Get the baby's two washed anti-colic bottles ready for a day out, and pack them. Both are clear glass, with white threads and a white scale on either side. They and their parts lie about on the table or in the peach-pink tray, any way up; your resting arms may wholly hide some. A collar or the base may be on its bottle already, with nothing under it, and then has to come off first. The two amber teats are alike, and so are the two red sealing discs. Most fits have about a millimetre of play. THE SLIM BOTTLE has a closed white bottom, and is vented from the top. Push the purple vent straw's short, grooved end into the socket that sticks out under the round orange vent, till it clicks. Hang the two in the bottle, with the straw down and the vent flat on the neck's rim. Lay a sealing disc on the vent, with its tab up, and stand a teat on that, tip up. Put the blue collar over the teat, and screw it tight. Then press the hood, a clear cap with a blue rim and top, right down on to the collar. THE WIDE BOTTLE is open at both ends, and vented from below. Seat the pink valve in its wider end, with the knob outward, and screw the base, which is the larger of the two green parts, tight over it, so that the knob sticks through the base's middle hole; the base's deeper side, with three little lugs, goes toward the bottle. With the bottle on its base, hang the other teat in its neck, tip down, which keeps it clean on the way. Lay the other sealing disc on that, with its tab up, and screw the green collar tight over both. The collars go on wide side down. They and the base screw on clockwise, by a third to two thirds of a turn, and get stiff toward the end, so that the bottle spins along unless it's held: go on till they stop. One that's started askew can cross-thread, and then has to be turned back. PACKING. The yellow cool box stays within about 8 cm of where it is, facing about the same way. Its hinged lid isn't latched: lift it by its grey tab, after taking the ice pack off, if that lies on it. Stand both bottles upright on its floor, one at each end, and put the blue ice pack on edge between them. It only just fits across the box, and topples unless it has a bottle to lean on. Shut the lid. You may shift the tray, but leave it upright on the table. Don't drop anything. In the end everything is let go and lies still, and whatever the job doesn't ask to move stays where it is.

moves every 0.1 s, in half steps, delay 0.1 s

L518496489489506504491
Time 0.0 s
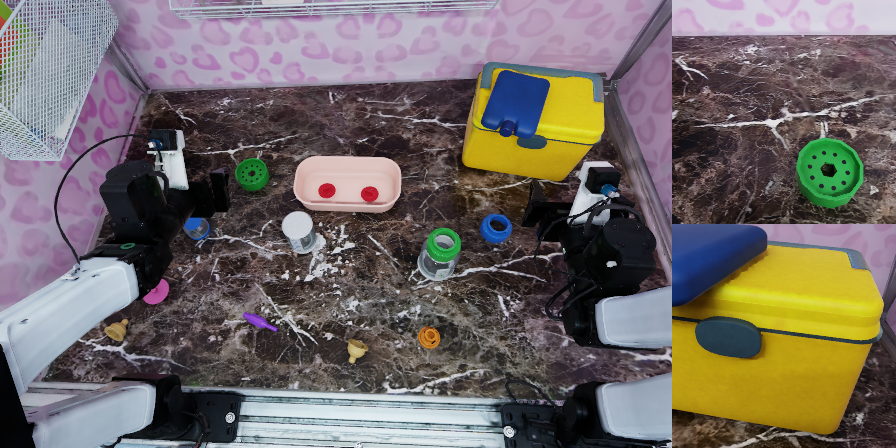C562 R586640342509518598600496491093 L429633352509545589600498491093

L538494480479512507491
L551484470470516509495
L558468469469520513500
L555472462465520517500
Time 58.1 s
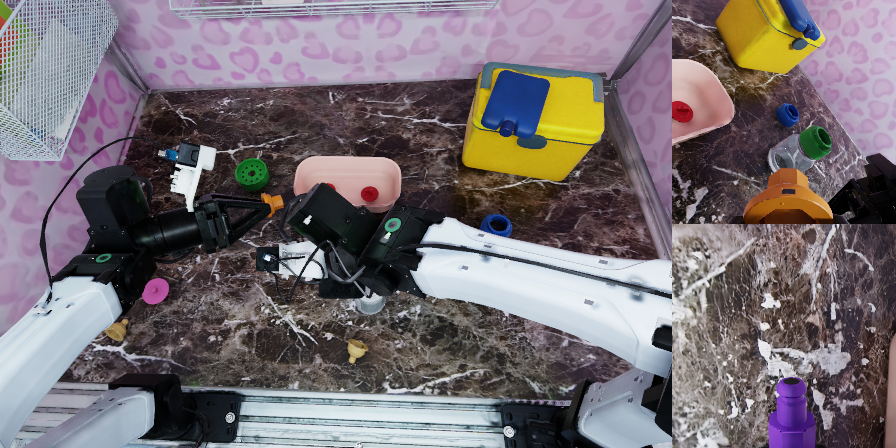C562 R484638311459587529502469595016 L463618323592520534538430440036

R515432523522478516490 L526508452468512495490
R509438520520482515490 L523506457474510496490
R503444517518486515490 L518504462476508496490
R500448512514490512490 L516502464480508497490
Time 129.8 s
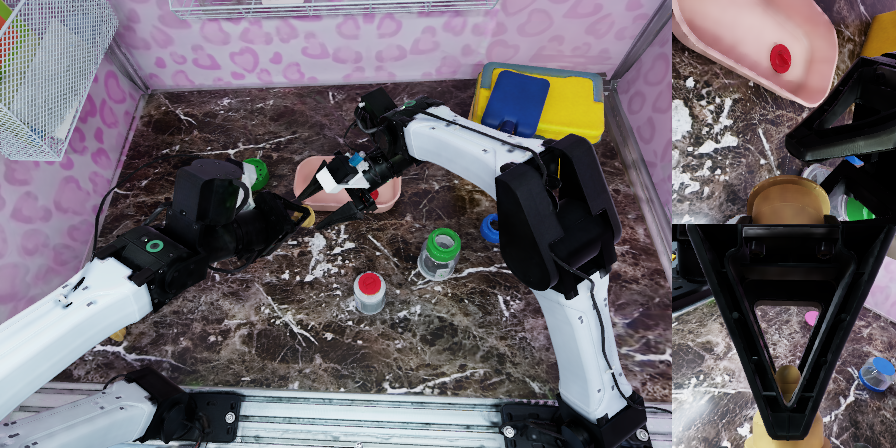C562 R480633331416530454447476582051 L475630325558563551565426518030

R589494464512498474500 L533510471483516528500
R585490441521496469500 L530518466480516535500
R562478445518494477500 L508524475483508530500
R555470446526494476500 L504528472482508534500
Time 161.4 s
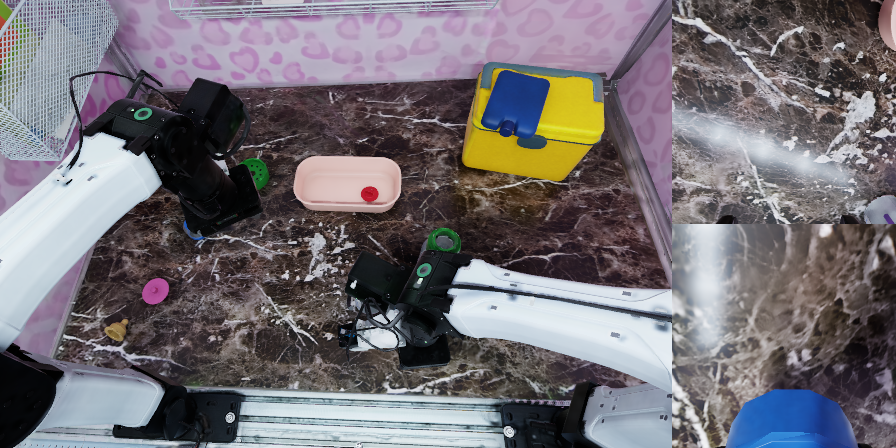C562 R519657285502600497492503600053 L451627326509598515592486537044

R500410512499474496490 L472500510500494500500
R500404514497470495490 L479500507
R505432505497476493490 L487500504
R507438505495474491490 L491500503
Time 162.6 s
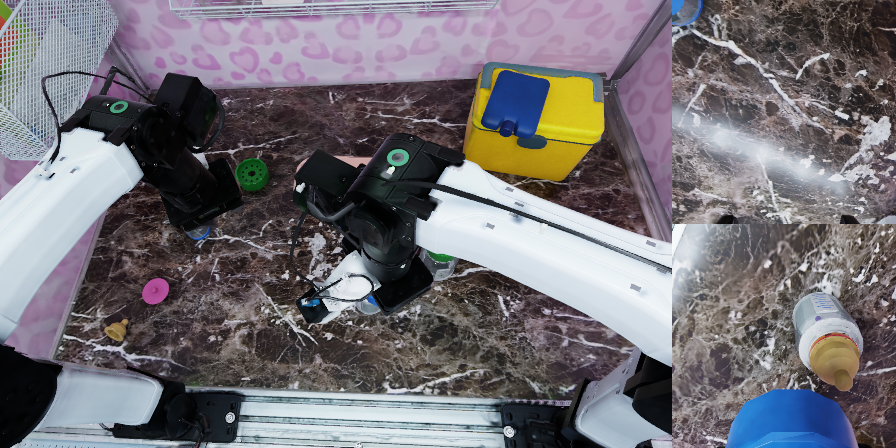C562 R506627297502600499447502585053 L445627328508598515590486541044

R489520518497458495490
R490510515498470500490
R487506516500474502490
R485504516500478502490
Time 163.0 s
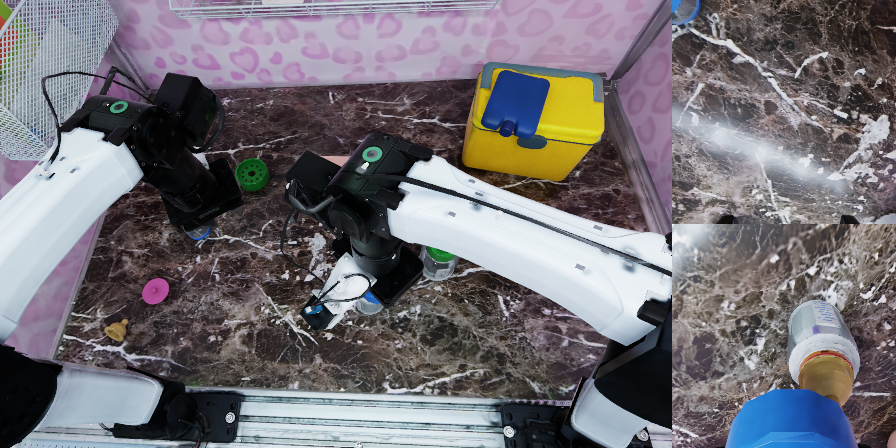C562 R504631299506600497433506574053 L446627328508598515590486541044

R485506516500480502490
R486508514500482502490
R490506513500484502490
R490504513500486502490
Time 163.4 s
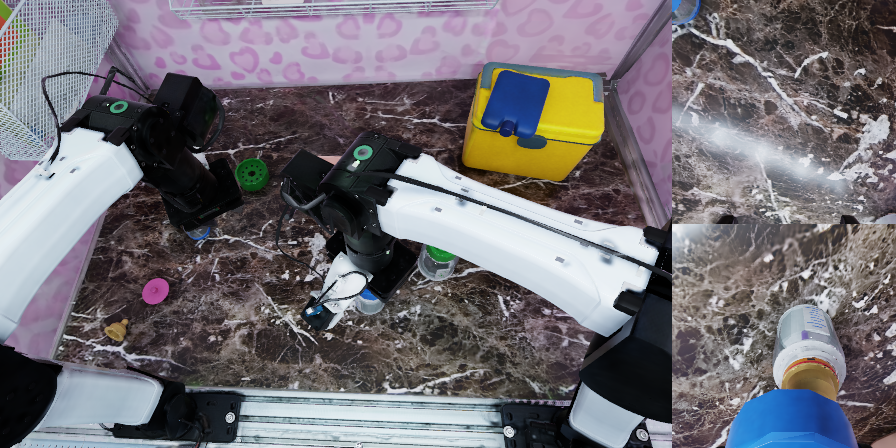C562 R502633301506600497426506567052 L446627328508598515590486541044

R488504514500486502490
R490502511500488502490
R493500507500492502490
R497498504
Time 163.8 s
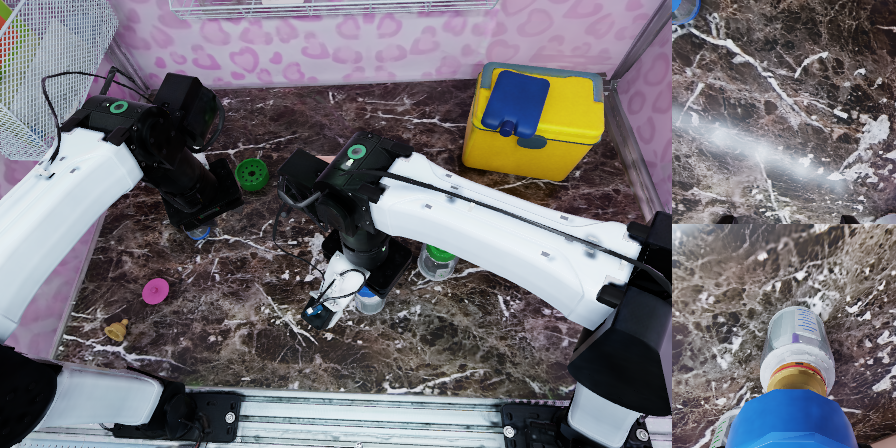C562 R501634303506600498423506563052 L446627328508598515590486541044

R497496504
R500496502
R500496502
R500496502
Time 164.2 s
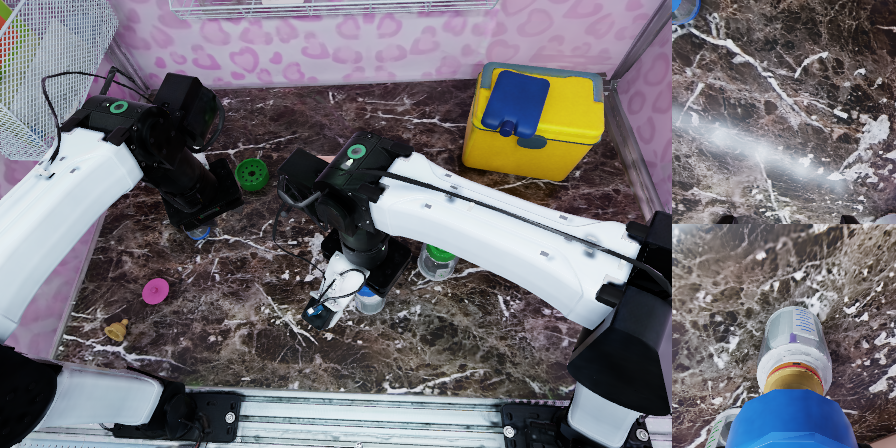C562 R501634303506600498422506562052 L446627328508598515590486541044

hold
hold
R501502496
R503502496
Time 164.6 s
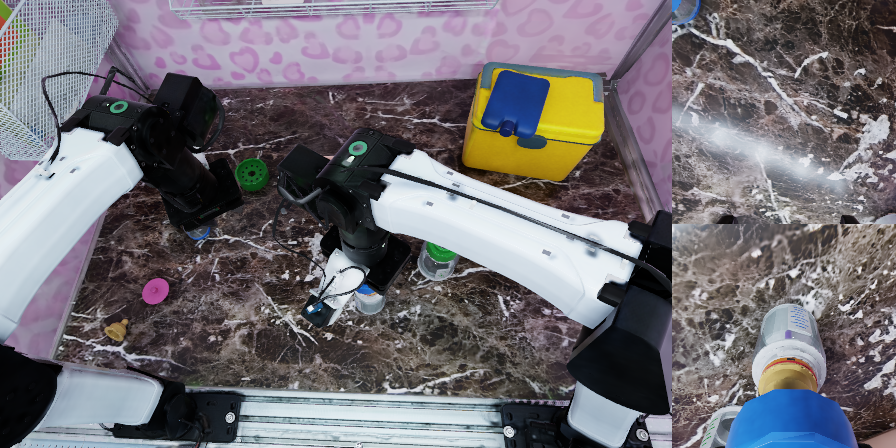C562 R500634304505600499421505562052 L446627328508598515590486541044

R501500496
R503500496
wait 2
R495482493
R487464492500504500490
R471472481500510500490
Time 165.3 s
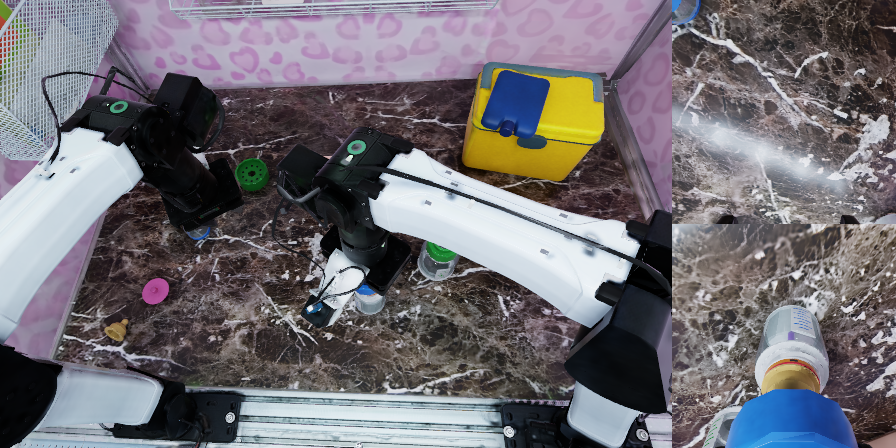C562 R500633304505600498422505562052 L446627328508598515590486541044

R461490467500516498490
R455528450499518496490
R452550448499522496490
R452556458500524498490
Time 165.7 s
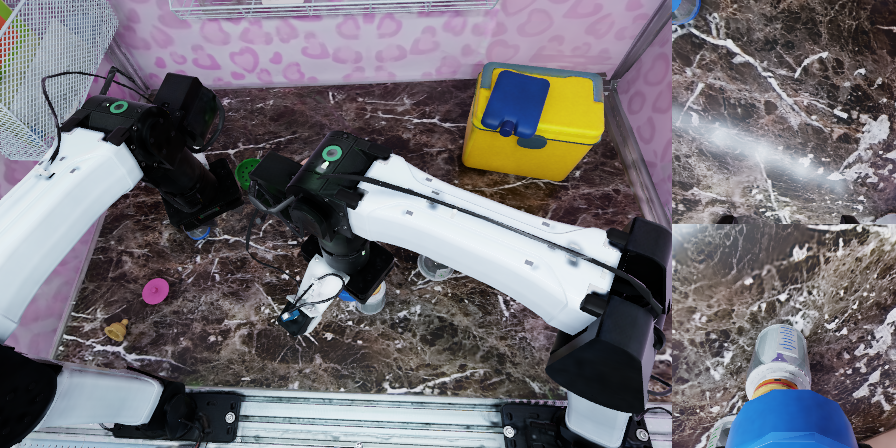C562 R494631299505600498424505565052 L446627328508598515590486541044

R451564462502526500490
R450568461504528503490
R450568459506526503490
R451574464505524505490
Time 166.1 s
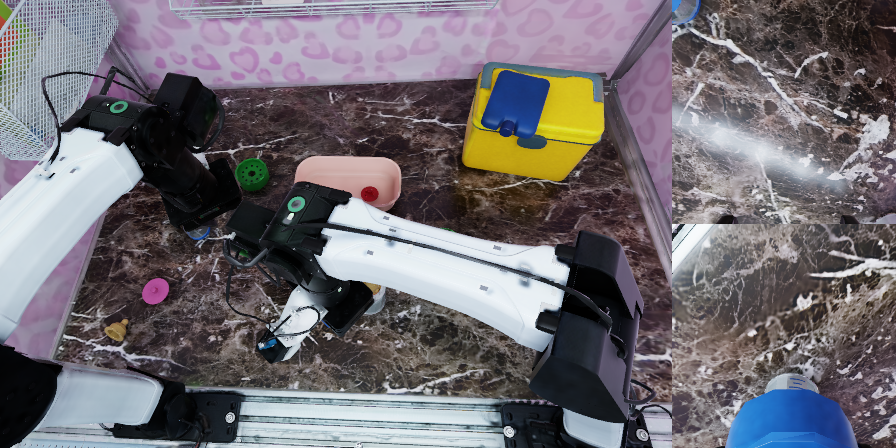C562 R488640291508600496430508571052 L446627328508598515590486541044

R456578471505522505490
R465574478505520505490
R470568487505516507490
R473560492505512507490
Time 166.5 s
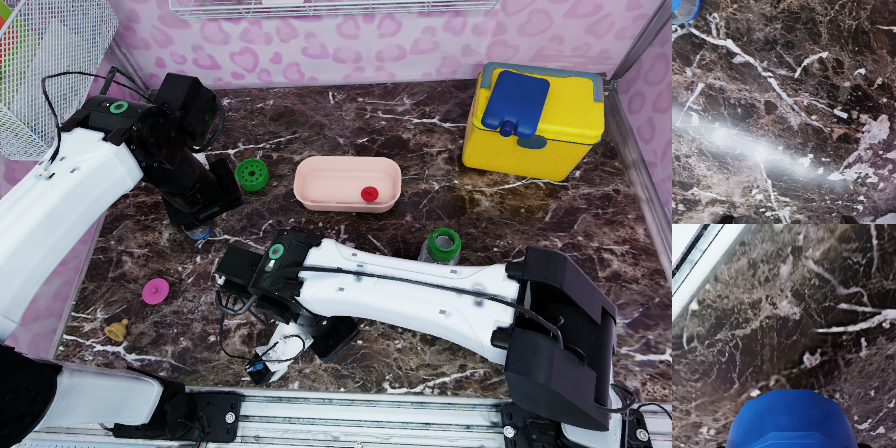C562 R484651286509600496436508577052 L446627328508598515590486541044

R478552496505508507490
R480548497505506507490
R485534495505504505490
R486528498505504505490
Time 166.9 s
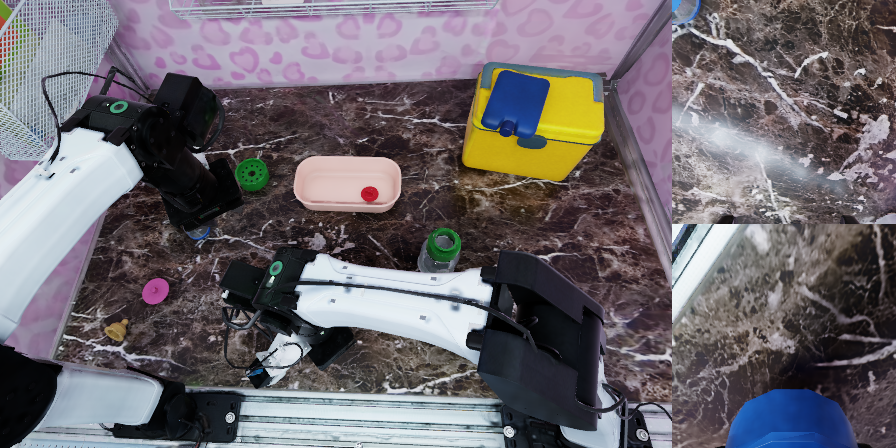C562 R483659285508600497439507579052 L446627328508598515590486541044

R488526498503504505490
R492530499
R494532499
R494530499
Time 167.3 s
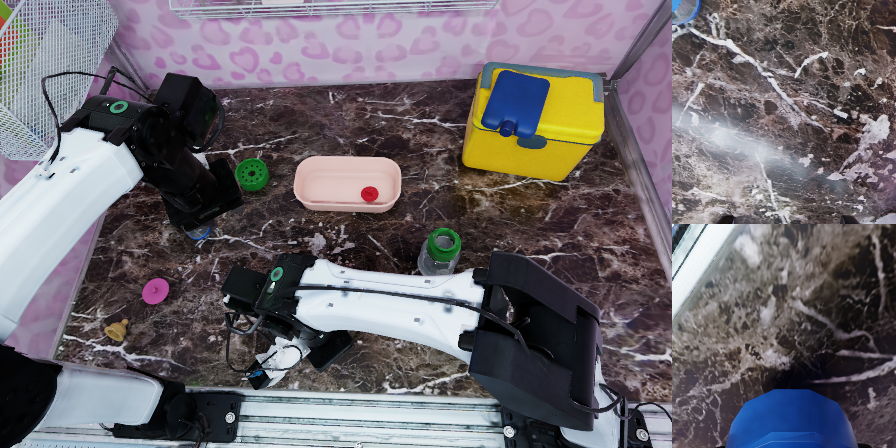C562 R482661285506600497439506579052 L446627328508598515590486541044

R494526499
R496524499
R496520497
R496518497
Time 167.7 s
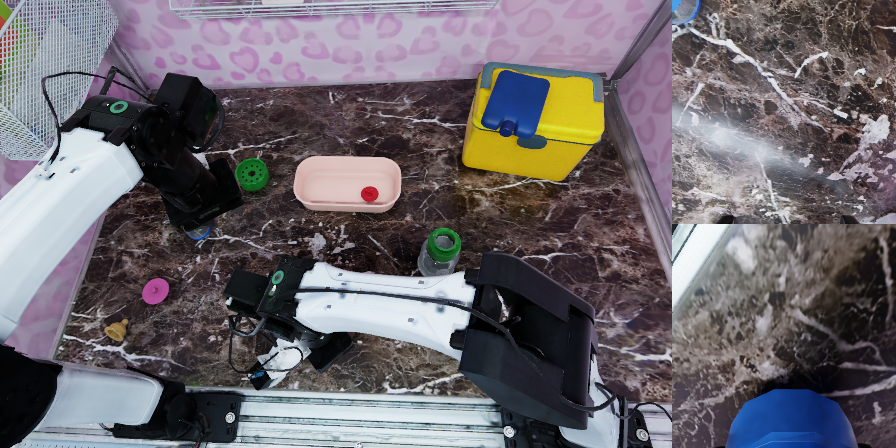C562 R482664285506600497439506579052 L446627328508598515590486541044

R496514497
R496512497
R498512498
R498512498
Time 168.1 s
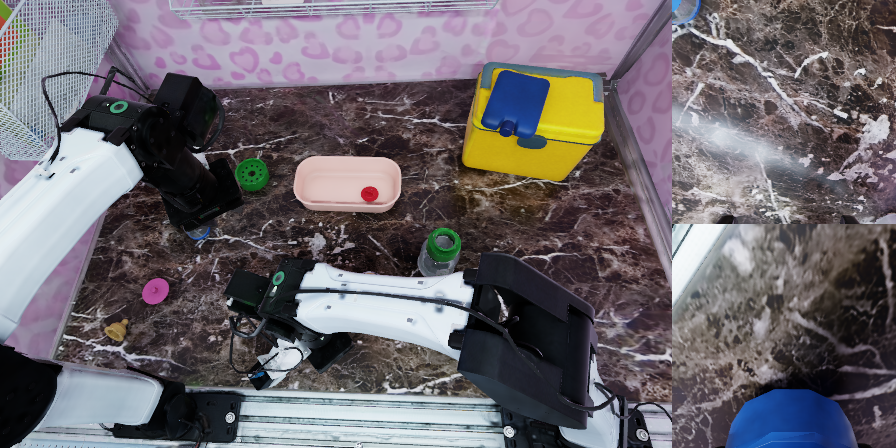C562 R482664285506600497439506579052 L446627328508598515590486541044

R498510498
R496506499
hold
hold
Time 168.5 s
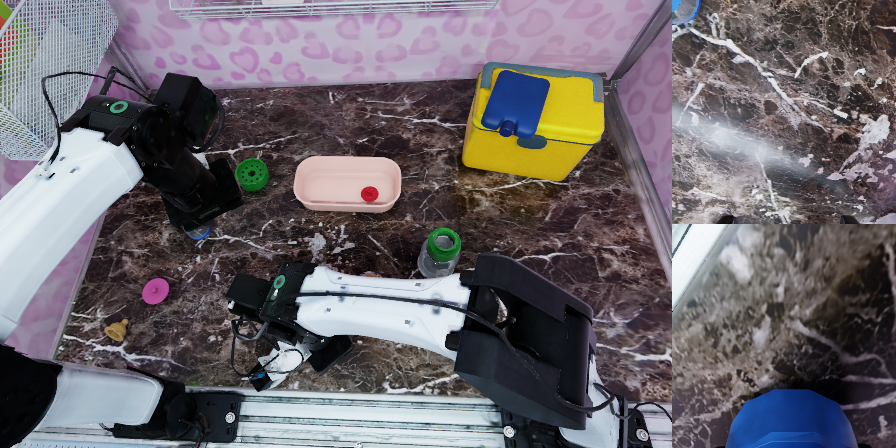C562 R481665284505600498440505580052 L446627328508598515590486541044

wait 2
R502502500
R502506500
R502510500
R502512500
R500512502
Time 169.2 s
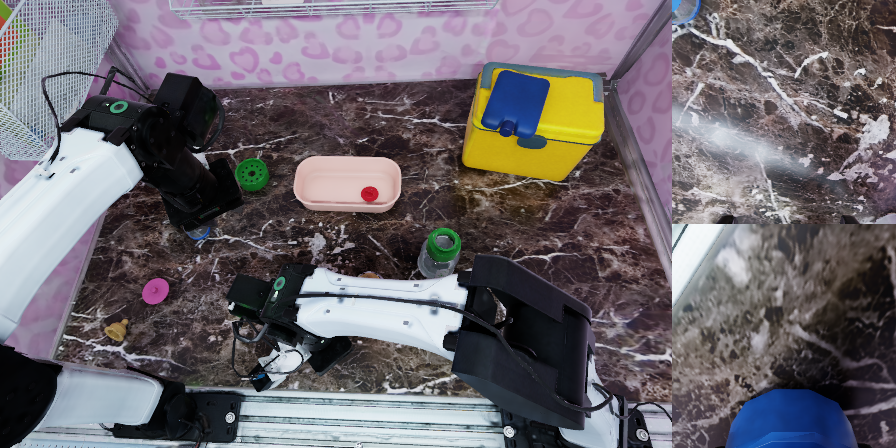C562 R482666284505600498440505580052 L446627328508598515590486541044

R500510502
R498510502
R498514502
R500500500
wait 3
R500500500500500500516
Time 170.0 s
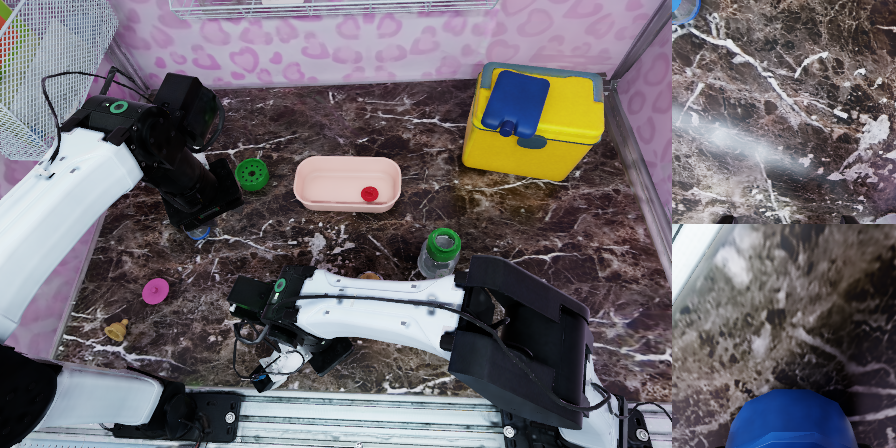C562 R482667284506600498440505580052 L446627328508598515590486541044

R500500500500500500516
R500500500500500500514
hold
hold
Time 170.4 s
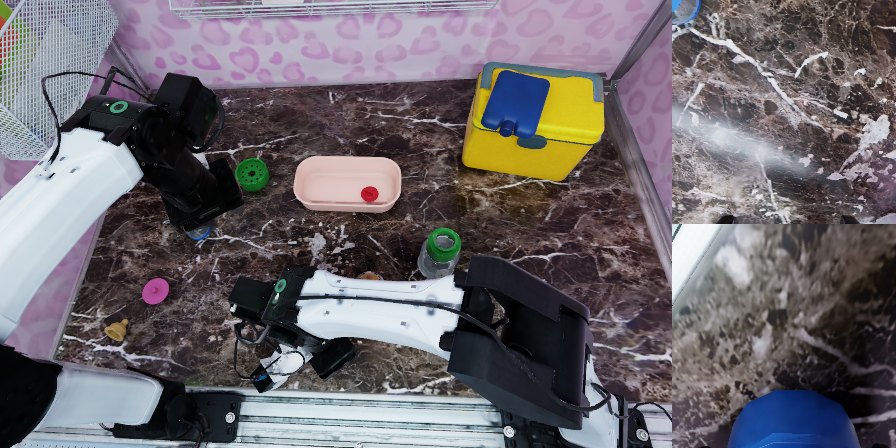C562 R482668284506600498440505580067 L446627328508598515590486541044

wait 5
R502470502
R503442505
R516412517500498500500
R526392528500496502500
R550378544500492502500
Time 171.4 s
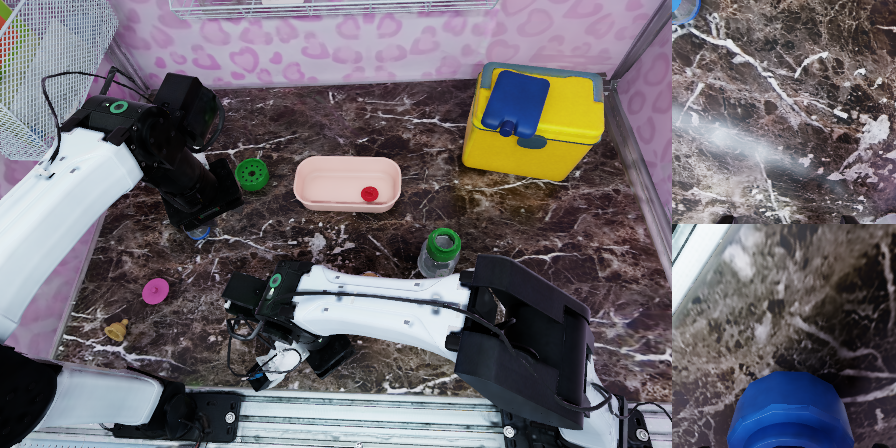C562 R482663285507600498440506580067 L446627328508598515590486541044

R567374561500490502500
R582376568500486502500
R588382567498482500500
R565416539498482500500
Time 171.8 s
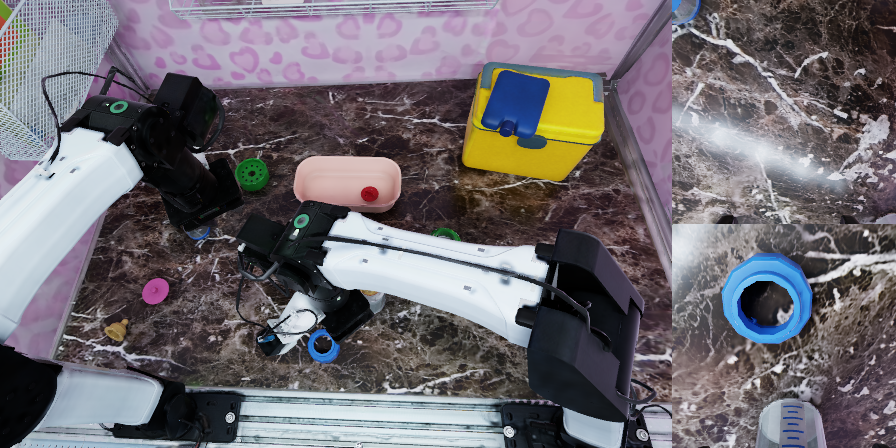C562 R490646295505600498439504579067 L446627328508598515590486541044

R540446515498484500500
R521472493498488500500
R512480490498490500500
R507480493500494502500
